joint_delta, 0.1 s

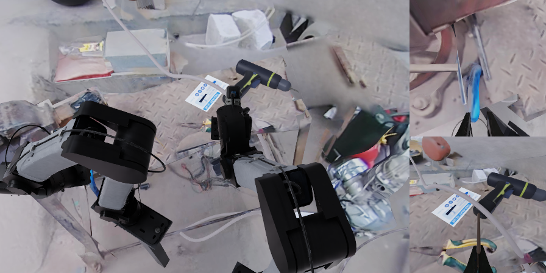R joints 46 98 44 28 16 7, 350 100 107, 79 44 -43, 49 -87 1, 3. L joints 116 68 30 -55 38 79, 31 371 47, 56 23 -79, 56 -81 16, 20. Camera -104 -88 771, 45 27 -85, 51 -86 0

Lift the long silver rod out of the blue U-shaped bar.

R500500500500500500497 L520520523512528541499
